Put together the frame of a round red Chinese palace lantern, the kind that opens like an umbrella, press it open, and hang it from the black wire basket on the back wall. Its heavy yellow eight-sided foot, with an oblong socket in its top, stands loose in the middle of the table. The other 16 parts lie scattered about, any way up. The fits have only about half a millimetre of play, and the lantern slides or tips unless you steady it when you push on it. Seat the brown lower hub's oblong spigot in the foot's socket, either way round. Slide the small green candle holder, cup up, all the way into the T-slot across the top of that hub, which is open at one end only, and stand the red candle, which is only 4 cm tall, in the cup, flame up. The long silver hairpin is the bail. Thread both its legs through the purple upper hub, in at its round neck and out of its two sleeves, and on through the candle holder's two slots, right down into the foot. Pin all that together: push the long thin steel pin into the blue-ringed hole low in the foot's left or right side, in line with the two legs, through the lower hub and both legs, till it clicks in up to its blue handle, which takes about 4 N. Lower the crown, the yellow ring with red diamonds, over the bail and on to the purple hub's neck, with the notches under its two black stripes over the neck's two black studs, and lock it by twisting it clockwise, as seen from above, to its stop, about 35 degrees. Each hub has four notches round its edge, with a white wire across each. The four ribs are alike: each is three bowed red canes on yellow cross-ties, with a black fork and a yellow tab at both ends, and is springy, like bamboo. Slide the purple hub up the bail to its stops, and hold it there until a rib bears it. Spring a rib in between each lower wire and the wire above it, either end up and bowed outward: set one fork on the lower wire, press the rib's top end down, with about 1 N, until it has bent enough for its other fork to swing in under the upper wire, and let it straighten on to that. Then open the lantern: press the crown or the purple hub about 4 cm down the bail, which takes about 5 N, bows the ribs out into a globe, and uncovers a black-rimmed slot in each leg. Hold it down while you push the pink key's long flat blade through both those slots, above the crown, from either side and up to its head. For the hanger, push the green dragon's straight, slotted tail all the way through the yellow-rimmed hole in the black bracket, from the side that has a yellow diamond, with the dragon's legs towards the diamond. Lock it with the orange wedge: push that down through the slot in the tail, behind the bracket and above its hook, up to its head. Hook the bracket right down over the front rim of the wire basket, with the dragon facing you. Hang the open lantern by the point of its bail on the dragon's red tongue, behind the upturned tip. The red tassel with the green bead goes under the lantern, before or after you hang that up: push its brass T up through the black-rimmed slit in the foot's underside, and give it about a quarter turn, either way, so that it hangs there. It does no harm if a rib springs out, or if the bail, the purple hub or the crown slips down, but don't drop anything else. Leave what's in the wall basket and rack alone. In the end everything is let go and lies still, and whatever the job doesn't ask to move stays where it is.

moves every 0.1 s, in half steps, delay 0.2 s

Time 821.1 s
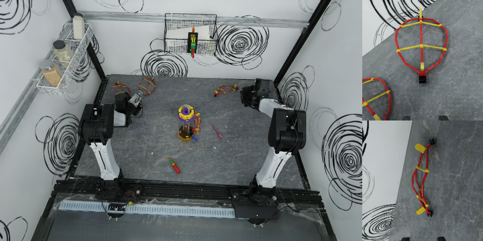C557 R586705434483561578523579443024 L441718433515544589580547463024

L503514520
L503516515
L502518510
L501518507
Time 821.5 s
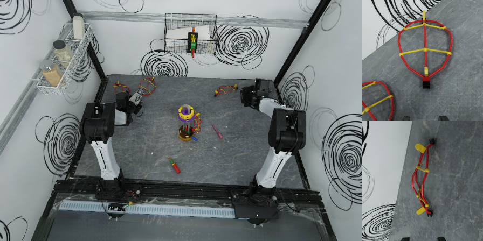C557 R586705434483561578523579443024 L441717435514543589580548464024

L501518507
L502516505
L503510504
L502504501
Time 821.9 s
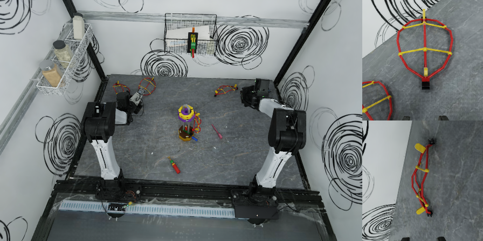C557 R586705434483561578523579443024 L441719436513544589581547464024

hold
hold
hold
hold
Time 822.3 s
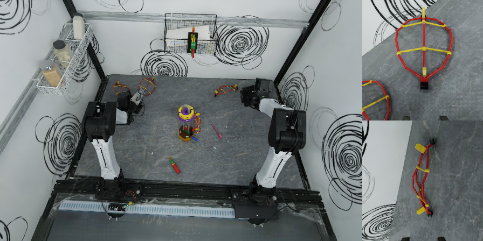C557 R586705434483561578523579443024 L441719436513544589581547465024

hold
R495514527505510496512 L500522513489494503500
R493526553510522489512 L499540529478488509500
R497526555510524489507 L499540529478488509500
R482530556510522489500 L500536531478490507500
R480524560513522489500 L500534534481490506500
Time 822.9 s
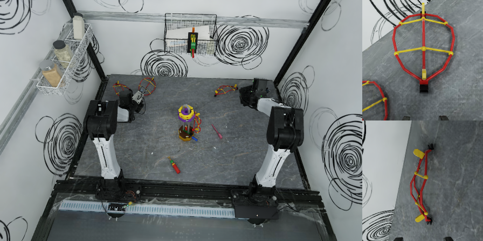C557 R585711439488562578523578442035 L442722441509549587581547465024

R480524564514522489500 L505528543486492506500
R481524553512520490500 L506524537488494505500
R489522544508516493500 L505522525491496504500
R498512539507514495500 L499518520493496501500
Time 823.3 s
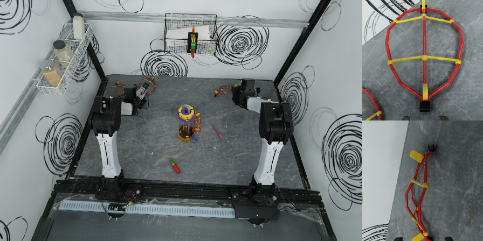C557 R580718447496561579524578442035 L443725448505555584581547464024

R499506536509510496500 L496516516
R497508528506508497500 L498512512
R493510521505506498500 L499508511
R493508519505506498500 L500508509
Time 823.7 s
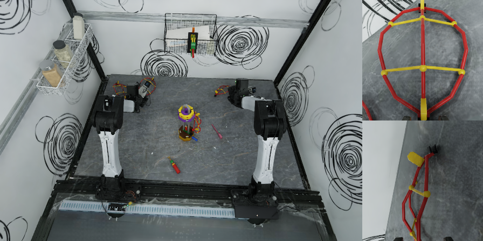C557 R579721452500560580524578442035 L443727452504557582581547464024

R495504518505506498500 L499508511
R497502519505506498500 L499508511
R499502520505506498500 L499508511502500501500
R497504519504506500500 L500508509
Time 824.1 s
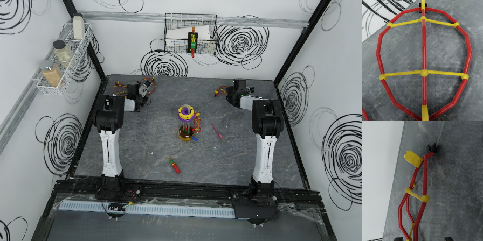C557 R578723454501560580524578442035 L443728453504557582581546464024

R498504512504504500500 L499506506
R498502508 L499500506
R498498504 L499494506
R498496504 L498492508
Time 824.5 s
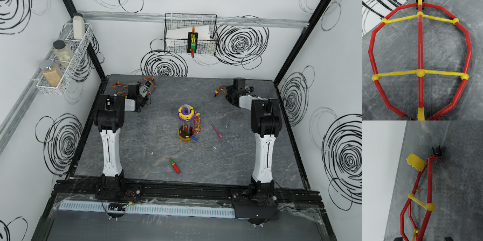C557 R578724456501559581524578442035 L443730453503558581581546464024

R498496504 L499492506
R498496504 L499494506
R498498504 L498498504
hold
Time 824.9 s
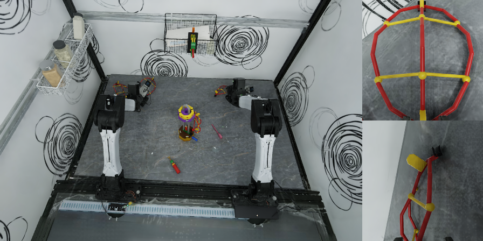C557 R578724456501559581523579443035 L443729454503557582581546465024

hold
R501504498
R502504496
R499504497
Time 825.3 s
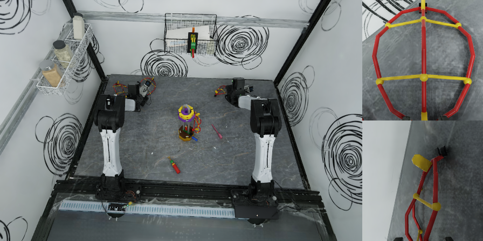C557 R578723457502557582523579444035 L443729454503556583581547465024

R499504497
R499504497498500499464 L500500500499500502475
R499504497498500499464 L500500500500500500475
R499504497498500499485 L498500499498500499492
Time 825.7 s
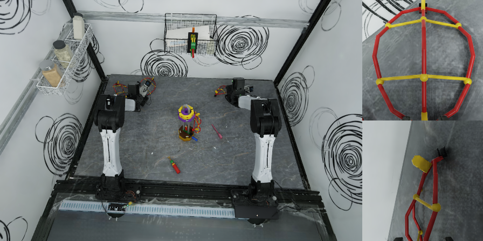C557 R578723457503557582523580444016 L443729454503556583581547465008

R499504497
R502504496
R500504496
R492506494496492500497 L499510484487502503496
R485506490494484499497 L500518470478502504496
R487498491496480500497 L499488472486508511496
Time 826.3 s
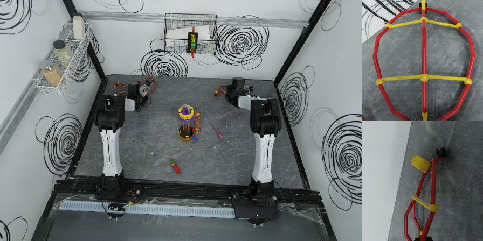C557 R578723457503557582523580444004 L443729455503556583581547465004

R489490490496476500497 L497458471494514515496
R497482489497476501497 L496432473501520521496
R497480489498480499497 L500434478505518516496
R500480487498482499497 L498430461508520520496
